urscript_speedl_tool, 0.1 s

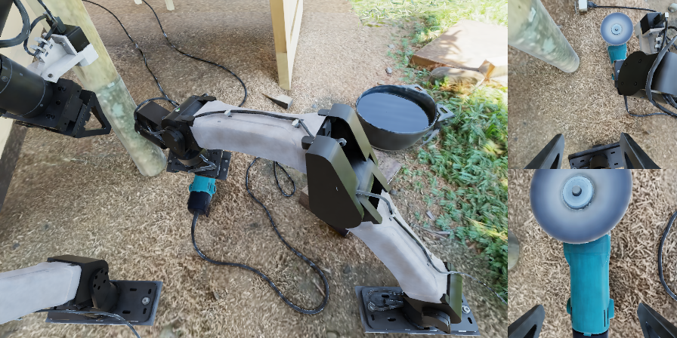R -136 485 382, -6 89 45, 99 12 -12, 92. L -273 265 300, 13 89 43, 96 0 -28, 56. Camera 600, -1 79 61, 100 2 0

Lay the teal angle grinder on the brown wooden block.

speedl(in_tool([-0.022, -0.003, 0.065, -0.02, -0.01, -0.01]), a=5) # right
rq_move(1) # right
speedl(in_tool([0.000, 0.000, 0.000, 0.00, 0.00, 0.00]), a=5) # left
rq_move(100) # left
